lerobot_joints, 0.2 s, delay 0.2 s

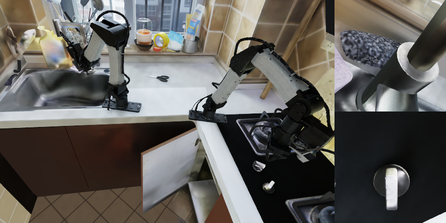R joints -145 107 89 -74 0 -34, -281 -426 106, 2 1 -100, -93 36 -2, 49. L joints 68 85 29 27 42 -6, 240 515 110, 87 34 -36, 48 -77 41, 20. Camera -760 -41 663, 76 3 -65, 11 -99 8
{"right_j1.pos": -145.2, "right_j2.pos": 107.1, "right_j3.pos": 89.2, "right_j4.pos": -73.5, "right_j5.pos": -0.1, "right_j6.pos": -34.2, "right_grip.pos": 52, "left_j1.pos": 67.7, "left_j2.pos": 84.6, "left_j3.pos": 28.5, "left_j4.pos": 26.8, "left_j5.pos": 41.9, "left_j6.pos": -5.6, "left_grip.pos": 21}

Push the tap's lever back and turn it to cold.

{"right_j1.pos": -145.2, "right_j2.pos": 107.1, "right_j3.pos": 89.2, "right_j4.pos": -73.5, "right_j5.pos": -0.1, "right_j6.pos": -34.2, "right_grip.pos": 53, "left_j1.pos": 67.7, "left_j2.pos": 84.6, "left_j3.pos": 28.5, "left_j4.pos": 26.7, "left_j5.pos": 42.1, "left_j6.pos": -5.5, "left_grip.pos": 0}
